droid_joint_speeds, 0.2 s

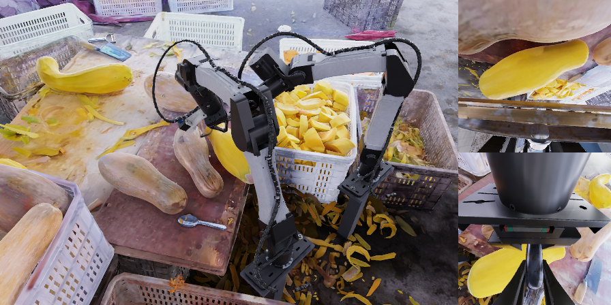R joints 34 90 73 -27 -9 -28, 350 54 530, 50 53 -68, 84 -48 25, 24. L joints -10 116 113 -87 25 -69, 369 85 499, -7 -42 -91, 86 -48 16, 37. Camera -281 673 1210, 53 -50 -69, -68 -73 1

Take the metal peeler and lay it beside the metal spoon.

[-0.01, -0.01, -0.02, 0.02, -0.02, 0.00, 0.85, -0.01, 0.02, 0.04, -0.02, -0.02, -0.02, 0.59]
